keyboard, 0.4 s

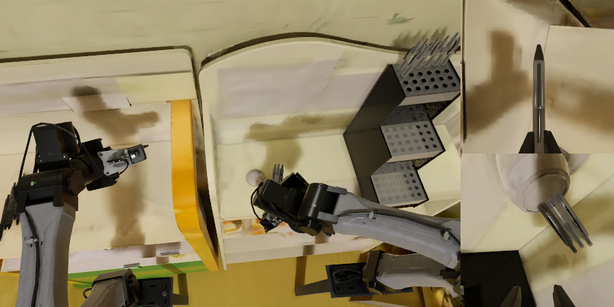R 163 735 274, 15 73 67, -73 -37 57, 30. L -280 657 314, 13 78 62, 26 57 -78, 10. Camera 876, -1 90 44, 100 1 0

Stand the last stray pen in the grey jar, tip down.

R> d12 r6 w8 k3 e8 j7 x1 L> d21 r45 w1 i6 e4 j7 x10
